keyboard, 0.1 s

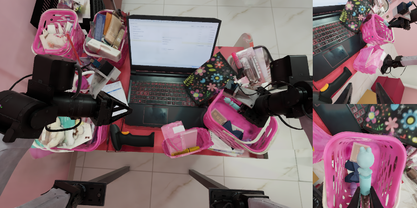R 269 543 135, -16 98 14, 57 -2 82, 15. L -98 449 117, 76 64 9, 58 -62 -53, 38. Camera 735, -2 96 28, 100 2 0

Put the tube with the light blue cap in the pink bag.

R> a8 s5 q2 x4
